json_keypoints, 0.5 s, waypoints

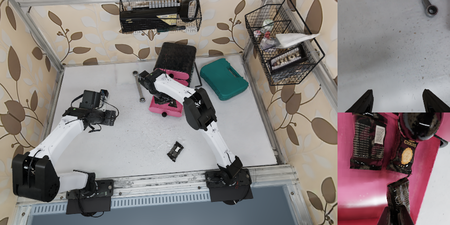R 397 -76 77, 24 -37 -90, -2 -93 37, 11. L 295 226 128, 46 -13 -88, -27 -96 0, 64. Camera -193 -37 969, 50 -3 -87, -8 -100 -1
{"right": {"points": [367.9, -32.3, 184.4, 397.1, -62.1, 70.9, 396.5, -90.6, 82.3]}, "left": {"points": [239.7, 241.3, 233.4, 284.1, 185.0, 128.3, 306.6, 266.3, 128.2]}}

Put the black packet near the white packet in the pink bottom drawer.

{"right": {"points": [377.7, -35.9, 148.1, 406.5, -72.6, 36.7, 406.0, -97.2, 48.0]}, "left": {"points": [239.0, 241.7, 233.0, 283.2, 185.4, 127.9, 305.9, 266.9, 127.8]}}
